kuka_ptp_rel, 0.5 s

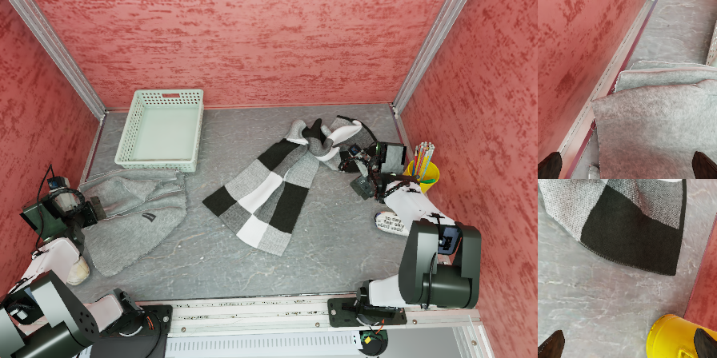R joints -8 85 47 -14 6 -45, 370 -377 99, 59 -20 -78, 41 -76 50, 94. L joints 34 69 27 4 6 12, 291 479 107, 71 35 -61, 37 -92 -9, 94. Camera -83 -43 868, 51 -2 -86, -4 -100 0

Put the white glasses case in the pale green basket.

R: PTP_REL {A1 -3.85, A2 4.38, A3 12.08, A4 -24.97, A5 3.14, A6 -20.73}
L: PTP_REL {A1 13.09, A2 -6.58, A3 2.74, A4 -18.41, A5 4.46, A6 6.53}
